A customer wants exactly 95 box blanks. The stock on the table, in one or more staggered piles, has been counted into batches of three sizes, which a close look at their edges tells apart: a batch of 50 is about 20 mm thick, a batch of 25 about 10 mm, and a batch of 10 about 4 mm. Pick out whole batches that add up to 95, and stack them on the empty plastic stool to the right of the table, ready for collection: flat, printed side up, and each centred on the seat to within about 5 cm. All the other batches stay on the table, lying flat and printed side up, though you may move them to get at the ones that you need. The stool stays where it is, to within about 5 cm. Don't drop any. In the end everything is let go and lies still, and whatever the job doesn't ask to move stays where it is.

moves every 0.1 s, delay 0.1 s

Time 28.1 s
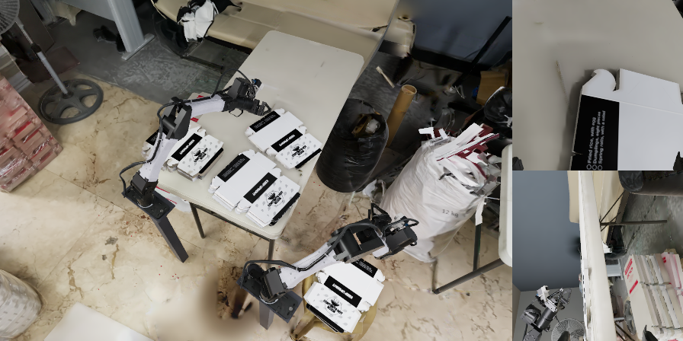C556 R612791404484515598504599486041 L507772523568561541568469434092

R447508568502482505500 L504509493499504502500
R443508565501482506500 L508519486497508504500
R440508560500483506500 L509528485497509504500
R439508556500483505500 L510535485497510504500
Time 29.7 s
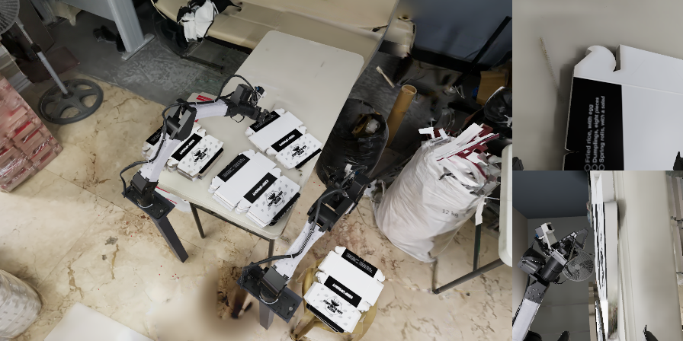C556 R570790447444508583502600491041 L509782520569563535564469430092

R499501502 L501518491498503502500
R500498502 L500513493498502502500
L500505497
hold
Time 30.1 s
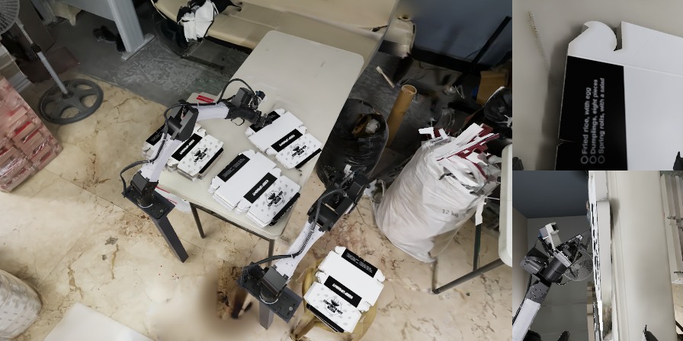C556 R570791447444508582502600492041 L509787518568566532563469429092

L500497501
L500497501
L500497501
L500497502
L500497501
L500497501
L500497502
L500497502
L501497502
R494499502500499500500 L502497500
R489498505500497500500 L503497499
R486499506500497500500 L505497496
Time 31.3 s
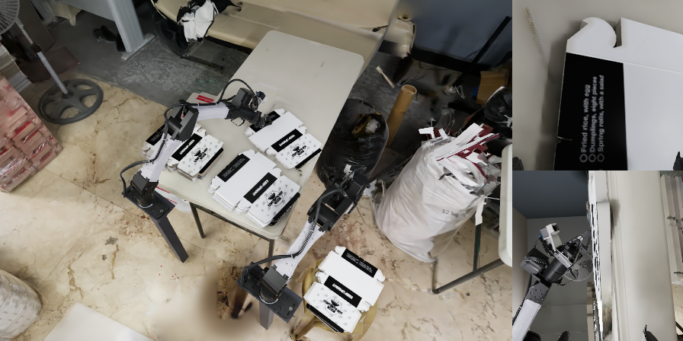C556 R569791447444508582502600492041 L509788517568566531563469429092

R486499506500497500500 L507497494
R491499503 L510497491
R496499501 L511497490
L510497490
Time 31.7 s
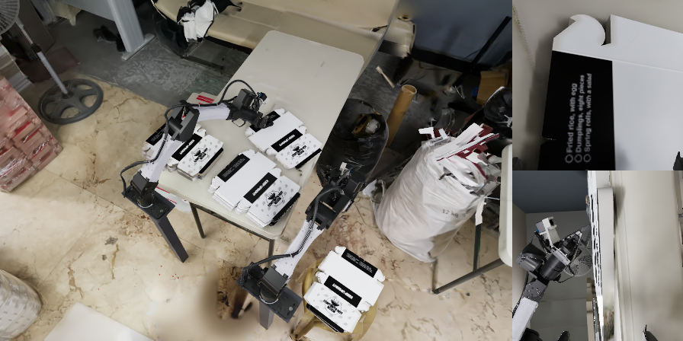C556 R566791449442508581503600492041 L511788515568567530562469428092

L510497491
L510497490
L513497486
L515496483
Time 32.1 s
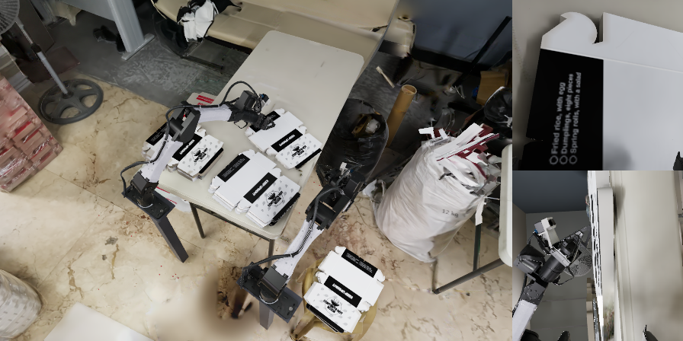C556 R566791449442508581503600491041 L513788514567567532564471429092

L518496479
L521496475499502497500
L523496472498503497500
L525496469498504496500
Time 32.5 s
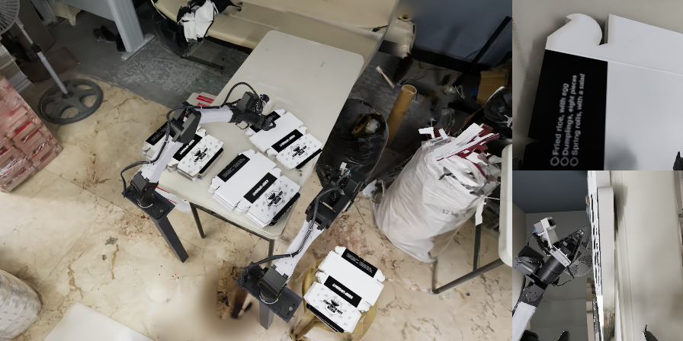C556 R566791449442508581503600491041 L514788513565568535567473431092

L525495469498505496500
L524495469498504496500
L524496470498504496500
L524496470498504496500
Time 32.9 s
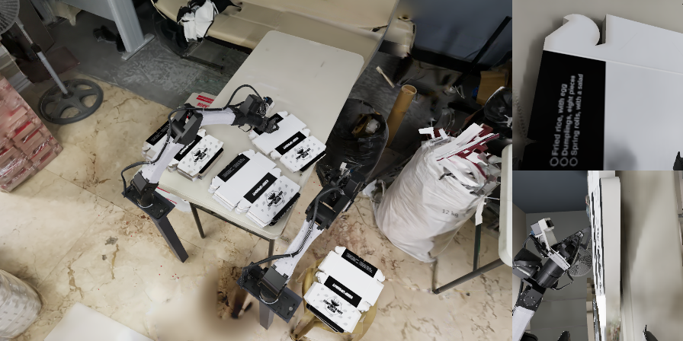C556 R566791449442508581503600491041 L517788509565567535566473430092

L524496470498504496500
L524496470498504497500
L523495470498504497500
L524495470498504496500
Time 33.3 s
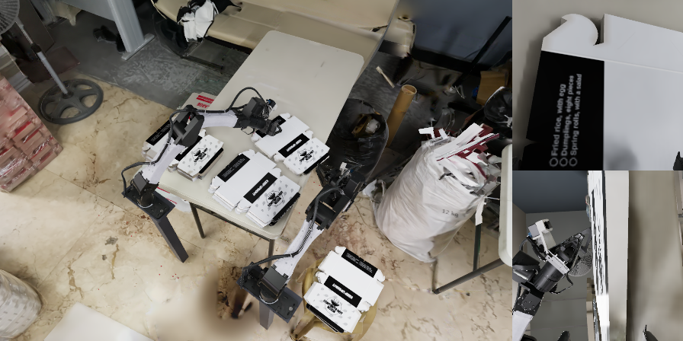C556 R566791449442508581503600491041 L520788506565567536566473430092

L525494469497504496500
L526494468497504496500
L527494468497505496500
L528493468497505496500
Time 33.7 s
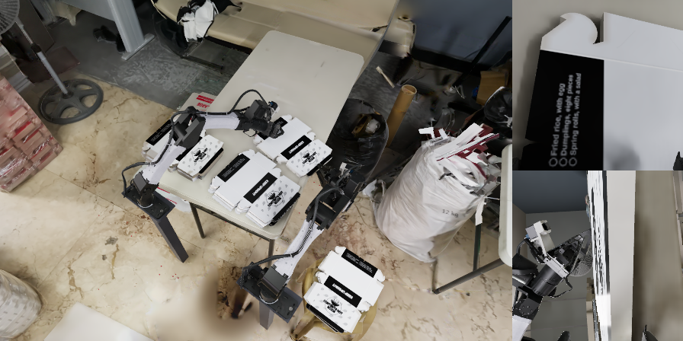C556 R565791449442509581502600491041 L523789502564568536567474431092

L528493468497505495500
L527492468498505495500
L527492468498505495500
L528492469498505495500
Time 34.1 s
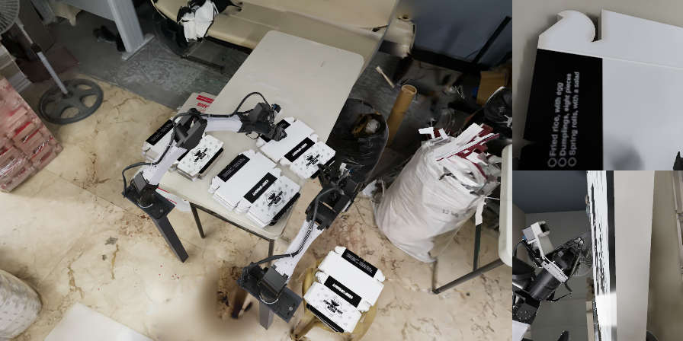C556 R565791449442509581502600491041 L526789498564568536567474431092

L528491468498505495500
L513492485497505495500
L498494503497505496500
L497494505498504496500
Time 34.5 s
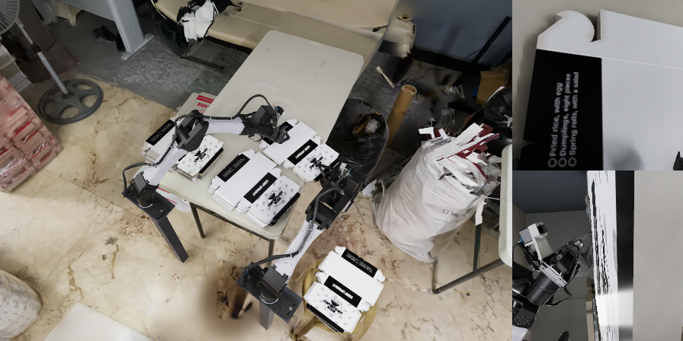C556 R565791449442509581502600491041 L528789496565568535566473430092

L499494501498504496500
L499495500499502497500
L499496500
L499496499
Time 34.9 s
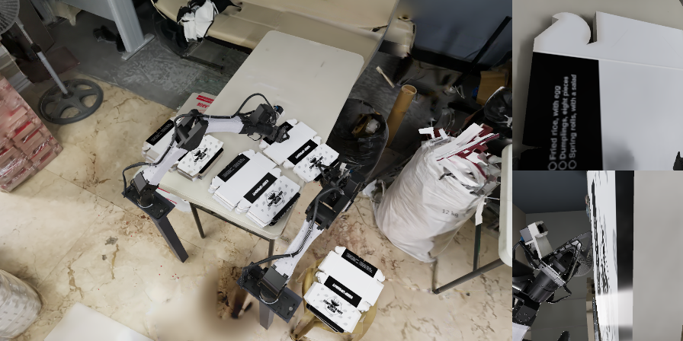C556 R565791449442509581502600491041 L529788496567567532564470429092

L498496499
L498496499
L498496499
L498496499
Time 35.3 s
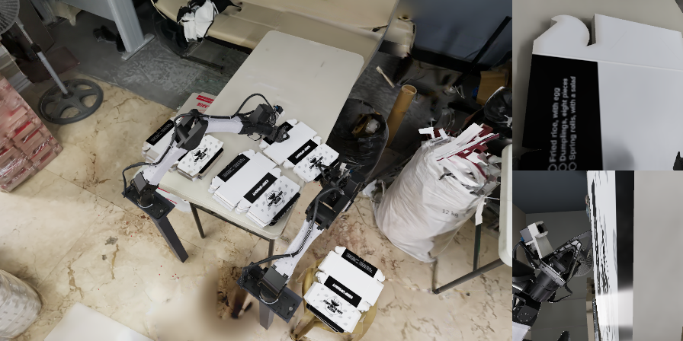C556 R565791449442509581502600491041 L529788496568566532563470428092

L498496499
L499497500
L500497500
L500496500
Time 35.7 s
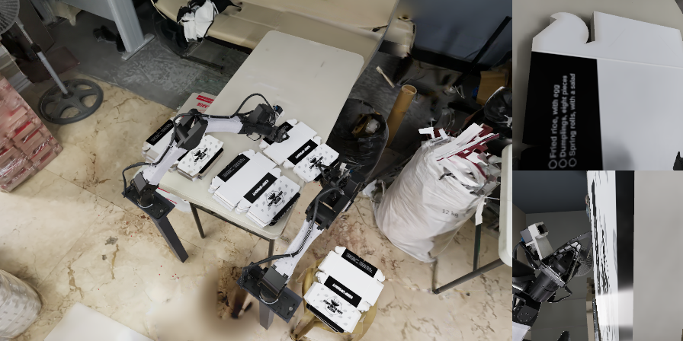C556 R565791449442509581502600491041 L528788496569566531562469428092

L500497500
R500498500500500500460 L494494507
R501498500500500500460 L488493514
R501494501501499500485 L478481526
R500497500498499502489 L470470538501498500500
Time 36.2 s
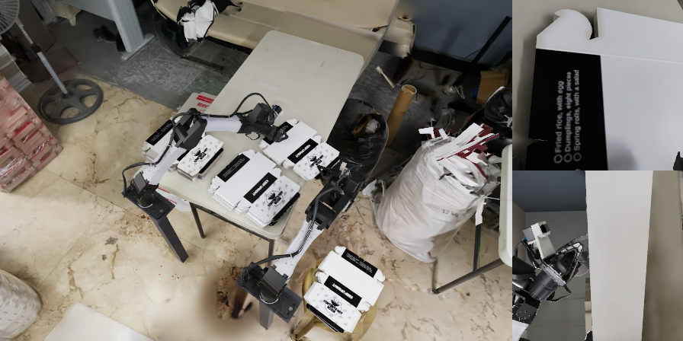C556 R565790449442508581505600493012 L526788496568567530562468429092

R500493500498499502489 L459464552503497499500
R500488501499499502489 L455462559505496498500
R500479500 L459467553505497498500
R500469500 L465474543505498498500
